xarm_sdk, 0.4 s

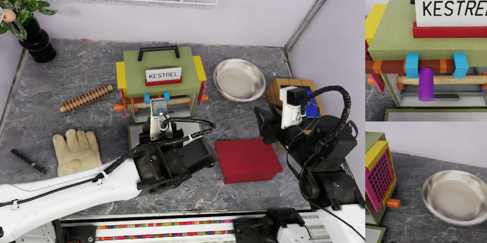R 292 -259 245, 91 26 -33, 28 -96 0, 41. L 272 29 212, 90 14 -41, 14 -99 -4, 37. Camera 12 22 734, 44 -10 -89, -5 -99 9
right.set_servo_cartesian([292.1, -259.0, 244.9, -179.8, -70.6, 15.9])
right.set_gripper_position(384)
left.set_servo_cartesian([271.8, 29.0, 212.4, -175.0, -65.9, 3.5])
left.set_gripper_position(344)

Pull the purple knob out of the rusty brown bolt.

right.set_servo_cartesian([271.6, -219.7, 238.9, -180.6, -72.5, 41.4])
right.set_gripper_position(376)
left.set_servo_cartesian([296.2, 29.9, 198.9, -180.8, -65.2, 8.0])
left.set_gripper_position(336)
